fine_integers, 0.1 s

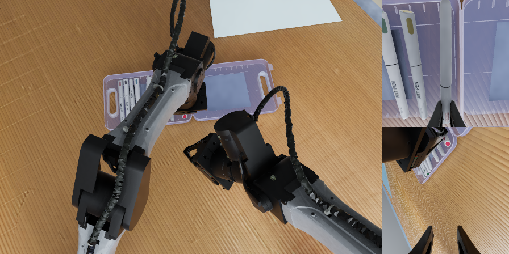R 301 -7 117, 44 54 -72, -43 -57 -69, 32. L 458 0 26, 20 -1 -98, -2 -100 0, 12. Camera 76 22 798, 39 -4 -92, -10 -99 0
30107,-693,11666,-22714,7722,-3317,3162,45850,-37,2603,31194,-342,3169,1158

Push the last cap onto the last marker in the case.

30125,-681,11685,-22704,7716,-3326,3208,46097,216,2019,31308,601,3357,0
